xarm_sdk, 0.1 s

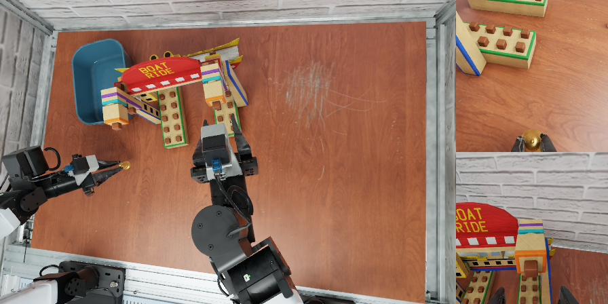R 398 -91 282, 96 24 -17, 23 -97 -7, 43. L 317 225 79, 39 -74 -55, -89 -46 -2, 12. Camera 318 -181 696, 9 17 -98, 7 -98 -17
right.set_servo_cartesian([398.5, -90.9, 282.0, -158.0, -79.2, -8.3])
right.set_gripper_position(393)
left.set_servo_cartesian([317.0, 224.8, 78.8, -177.8, -56.6, -64.4])
left.set_gripper_position(108)

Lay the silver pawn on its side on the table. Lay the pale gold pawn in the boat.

right.set_gripper_position(400)
left.set_servo_cartesian([351.8, 250.7, 122.2, -180.5, -56.9, -63.1])
left.set_gripper_position(0)
